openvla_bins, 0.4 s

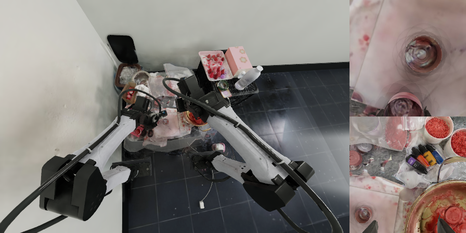R 47 -75 530, -17 -19 97, 96 -25 11, 60. L -124 35 629, 28 16 95, 36 90 -26, 37. Camera 654, 5 -29 -96

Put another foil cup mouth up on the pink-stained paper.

127 128 128 128 128 127 168 129 128 130 128 128 128 89
